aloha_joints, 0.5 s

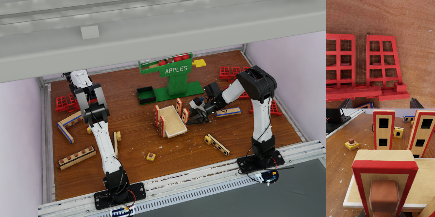R joints 19 110 44 8 -71 -60, 270 -56 56, -12 95 -29, 99 14 6, 31. L joints 10 128 110 -46 9 -5, 536 374 91, 46 -8 -89, 18 -97 18, 59. Camera -598 311 1164, 65 -19 -74, -27 -96 1
[0.179, 2.229, 1.914, -0.796, 0.160, -0.093, 0.66, 0.335, 1.921, 0.767, 0.143, -1.244, -1.050, 0.34]

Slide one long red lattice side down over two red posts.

[0.213, 2.285, 1.959, -0.744, 0.072, 0.036, 0.67, 0.327, 1.936, 0.781, 0.056, -1.278, -1.086, 0.00]
